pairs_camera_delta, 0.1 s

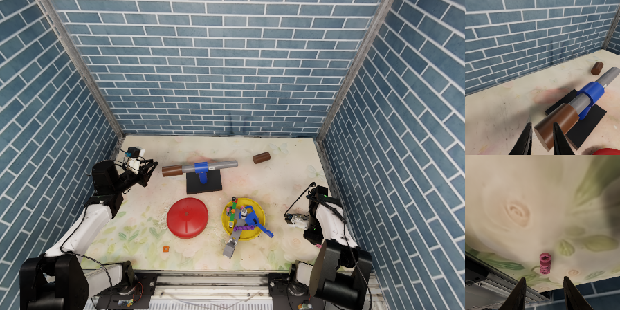R 324 326 823, 20 71 67, 50 -66 55, 38. L -315 33 821, 49 -47 73, 86 39 -32, 20. Camera 899, 2 -62 -78

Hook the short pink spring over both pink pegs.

R: position x=+2 y=+5 z=+5 rotation rx=+0.0 ry=-0.1 rz=+0.1 grip=+1 | L: rotation rx=-0.1 ry=+0.0 rz=+0.0 grip=+1
